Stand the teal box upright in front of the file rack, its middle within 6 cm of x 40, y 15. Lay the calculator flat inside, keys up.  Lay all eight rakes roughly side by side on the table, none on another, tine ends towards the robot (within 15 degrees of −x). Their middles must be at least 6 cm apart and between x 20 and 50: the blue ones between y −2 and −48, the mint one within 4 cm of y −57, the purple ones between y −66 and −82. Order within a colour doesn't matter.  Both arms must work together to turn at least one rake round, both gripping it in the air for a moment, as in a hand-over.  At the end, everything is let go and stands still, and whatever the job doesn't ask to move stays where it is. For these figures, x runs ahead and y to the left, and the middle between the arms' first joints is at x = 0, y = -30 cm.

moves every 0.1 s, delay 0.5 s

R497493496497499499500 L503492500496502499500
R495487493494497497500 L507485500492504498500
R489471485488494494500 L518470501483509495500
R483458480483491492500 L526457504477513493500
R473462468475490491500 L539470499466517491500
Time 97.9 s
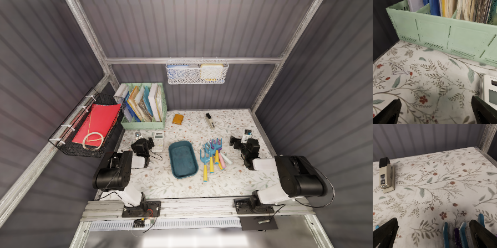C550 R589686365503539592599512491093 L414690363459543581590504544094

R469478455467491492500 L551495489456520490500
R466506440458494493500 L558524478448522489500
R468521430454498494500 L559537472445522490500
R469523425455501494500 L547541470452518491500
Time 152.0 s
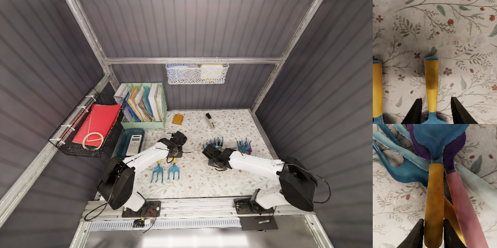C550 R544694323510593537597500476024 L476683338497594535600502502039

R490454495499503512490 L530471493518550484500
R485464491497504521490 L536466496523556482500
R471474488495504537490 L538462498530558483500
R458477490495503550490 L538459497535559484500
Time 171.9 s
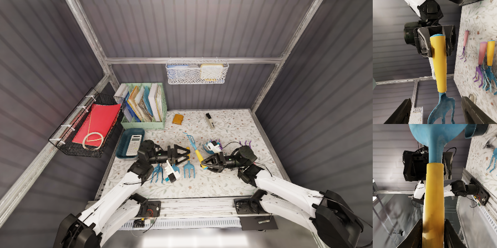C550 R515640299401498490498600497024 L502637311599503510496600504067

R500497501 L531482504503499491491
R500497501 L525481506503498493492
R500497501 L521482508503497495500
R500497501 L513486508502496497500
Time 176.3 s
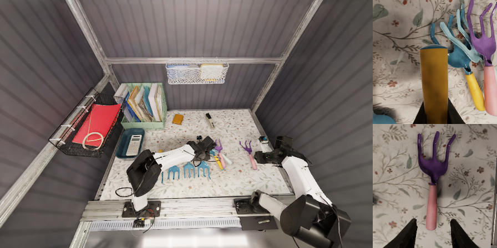C550 R609681324502592540600497504043 L522692332522592532597477500021

R494518482491503505500 L500506501502499503490
R494518481491503505500 L499506500502499504490
R494518481490503505500 L499506500502499504490
R494519481490503505500 L499506500502499504490
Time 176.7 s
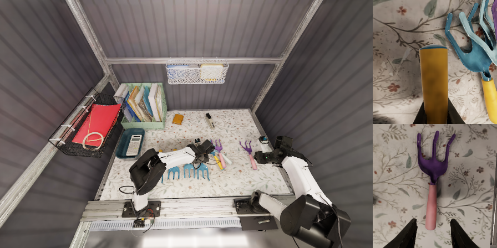C550 R609681324502592540600496504043 L522696332522592533597476502021

R494518481490503505500 L499506500502499504490
R494518481490503506500 L499506500502499504490
R494518481490503506500 L499504500501500503490
R493518481491503506500 L499502501
R493518481491503506500 L499502501
R493518481491503506500 L499502501
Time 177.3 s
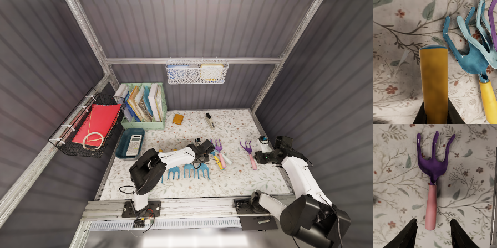C550 R609681324502592540600496504043 L522697332521592534597476503021

R493518481491503506500 L499502501
R493518481491503506500 L499502501
R493518481491503506500
R494515484492502505500
R495510488493502504500
R496506493496501503500
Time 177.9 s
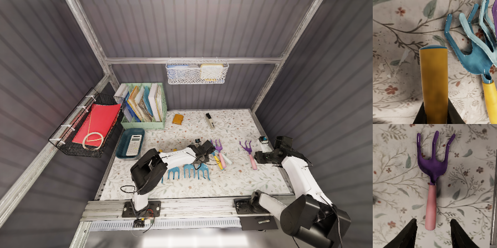C550 R609681324502592540600496504043 L522697332520592534597478503021

R497504495497501502500
R497503496498501502500
R497503496498501502500
R497503496498501502500
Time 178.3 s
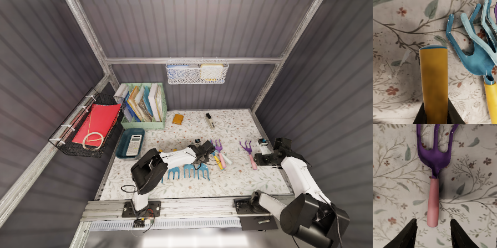C550 R608685321500594534600499503043 L521698332519592534598478503021

R497503496498501502500
R497503496498501502500
R498502497 L501498500
R498502498 L501498501
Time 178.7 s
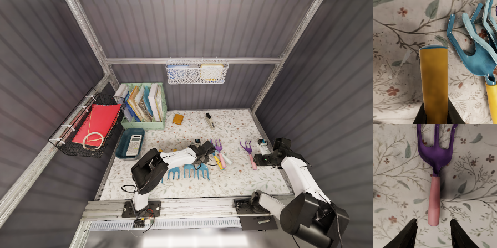C550 R608685321500594534600499502043 L521698332519592534598479503021

hold
hold
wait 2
R500505499 L502503500
R500509499501500500500 L503507500
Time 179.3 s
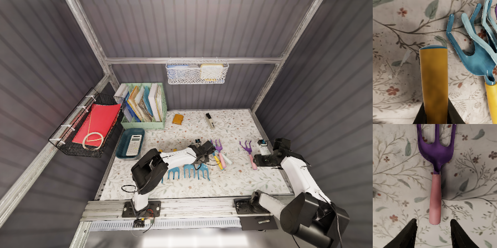C550 R607685320499595533600500502043 L522698332519592534598479503021

R501519500502501500507 L504510500
R503525502505502499507 L505509501
R505527506506502499500 L504507501
R506525509507502498500 L503505502
R507516513507501498500 L503503502501499498520
R507509514507500497500 L501504501501499499520
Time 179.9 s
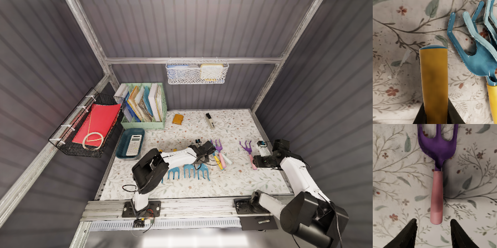C550 R606689318498595530600502501045 L522700332518593533598480503021

R507504514507500497500 L500504500501499499516
R506503512506500498500 L500503499
R505504509504500498500 L499497498
R504504508504500499500 L498492498
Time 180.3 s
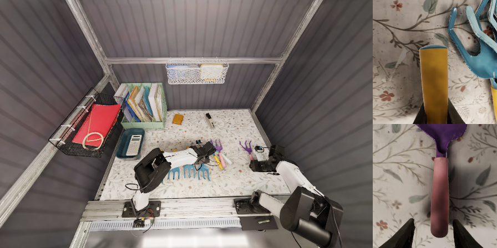C550 R606699316497595530600503499049 L523701332518592534598480503024

R503503507503500498460 L496477498
R502504504502500499460 L495462498
R501504502501500500478 L483453499
R501504500500500500484 L469449498
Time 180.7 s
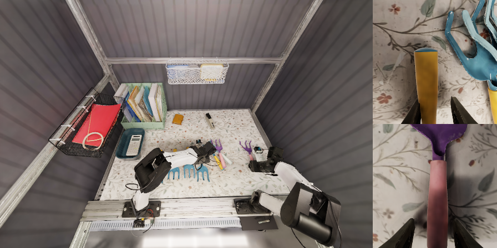C550 R607702318498594533600502499049 L523701333519592535598479503039

R500498499500499500484 L450457497
R500491499500499500484 L434470496
R500475498 L427482494497501502500
R500458499 L430485492497503502500
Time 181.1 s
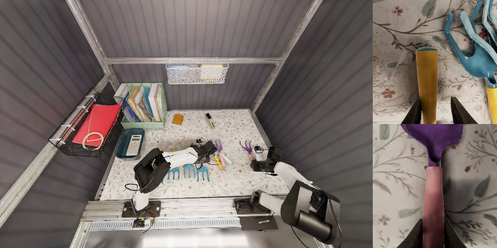C550 R608702319500593536600501499024 L523695332518592534598480503039

R499444503503500500490 L440485491497504501500
R498438505504500501490 L447486490498505500500
R480445507509501508490 L459490490498505500500
R463452510513502515490 L469495489498505500500
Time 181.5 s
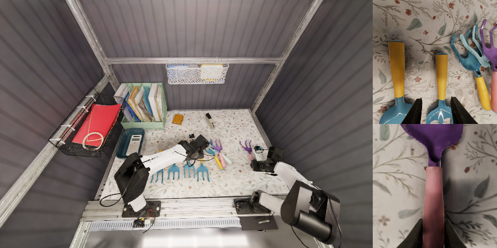C550 R607702318499594534600502499024 L506682333518591537597478506039

R441459514520503526490 L481499490497505499500
R426459521525503533490 L488501490497504499500
R418459521524501540490 L496499490501509498500
R415460519522499544490 L500495490505515498500
